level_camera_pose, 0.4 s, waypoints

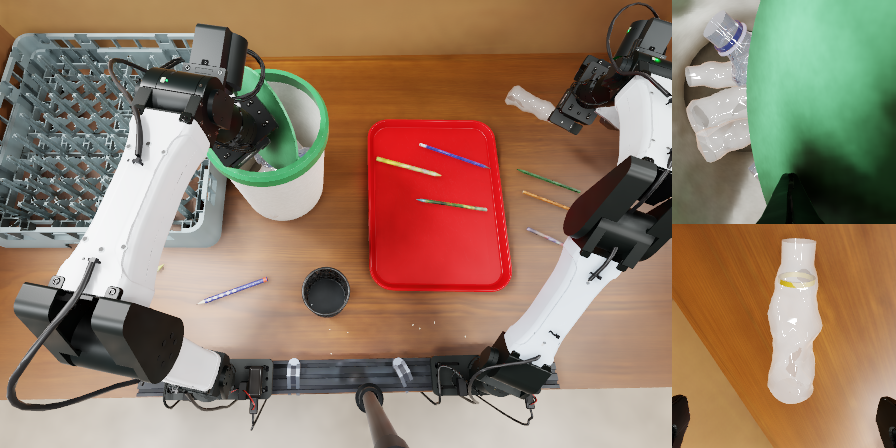R 495 667 495, 9 86 50, -45 48 -75, 91. L -132 556 330, 15 92 35, 76 -33 55, 0. Camera 785, 0 95 31, 100 0 0
R624667374509586550455548425091 L467639332515592535576467555000

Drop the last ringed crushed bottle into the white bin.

R624671375509588547453545424092
